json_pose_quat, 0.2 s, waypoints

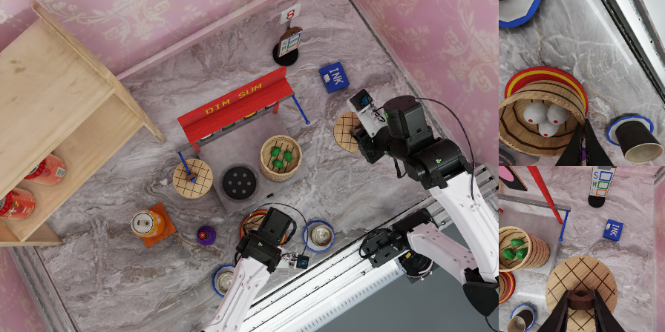R 275 -302 219, 56 7 -83, 13 -99 0, 30. L 152 32 51, -3 -1 -100, -74 67 1, 5. Camera 186 39 1144, 15 -9 -98, -51 -86 0
{"right": {"position": [0.275, -0.302, 0.219], "rotation": [0.019, -0.954, -0.065, -0.293], "gripper": 0.030}, "left": {"position": [0.152, 0.032, 0.051], "rotation": [0.014, 0.407, -0.913, 0.000], "gripper": 0.005}}

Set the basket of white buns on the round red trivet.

{"right": {"rotation": [0.020, -0.954, -0.065, -0.292], "gripper": 0.016}, "left": {"position": [0.152, 0.028, 0.033], "rotation": [0.019, 0.412, -0.911, 0.006], "gripper": 0.000}}
